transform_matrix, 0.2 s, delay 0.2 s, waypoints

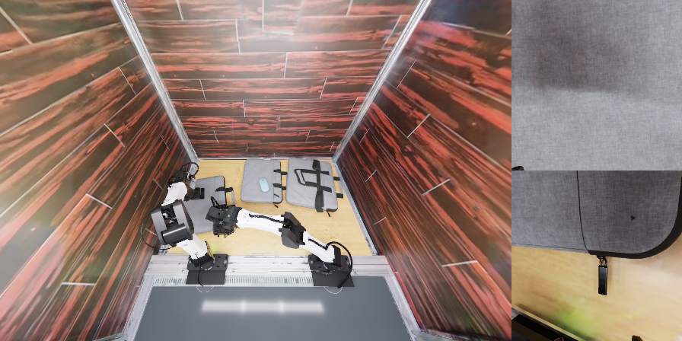R 131 254 87, 1 39 -92, 16 -91 -38, 42. L 329 436 103, 29 4 -96, 13 -99 -1, 89. Camera -118 52 907, 63 1 -78, 1 -100 -1
right matrix: 0.987 0.163 0.012 0.131 0.146 -0.909 0.391 0.254 0.075 -0.384 -0.920 0.087; gripper: 0.042
left matrix: 0.948 0.128 0.291 0.329 0.120 -0.992 0.044 0.436 0.294 -0.007 -0.956 0.103; gripper: 0.089

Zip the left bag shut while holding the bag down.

done
